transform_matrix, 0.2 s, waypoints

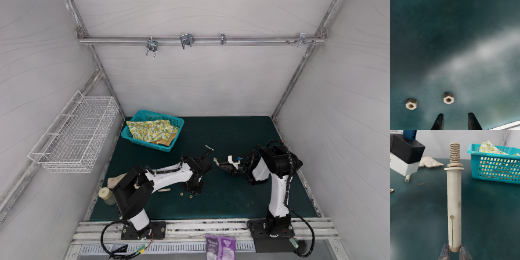R 304 -89 58, 16 98 -10, 99 -15 6, 10. L 163 66 54, -3 -4 -100, -42 -91 5, 23. Camera -126 68 882, 65 -2 -76, -2 -100 1
right matrix: -0.049 0.986 0.157 0.304 0.105 -0.151 0.983 -0.089 0.993 0.065 -0.096 0.058; gripper: 0.010
left matrix: 0.907 -0.421 -0.032 0.163 -0.422 -0.906 -0.039 0.066 -0.013 0.048 -0.999 0.054; gripper: 0.023

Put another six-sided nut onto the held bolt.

right matrix: -0.047 0.986 0.157 0.305 0.106 -0.151 0.983 -0.089 0.993 0.063 -0.097 0.058; gripper: 0.000
left matrix: 0.911 -0.413 -0.003 0.157 -0.413 -0.911 -0.006 0.076 0.000 0.007 -1.000 0.047; gripper: 0.024
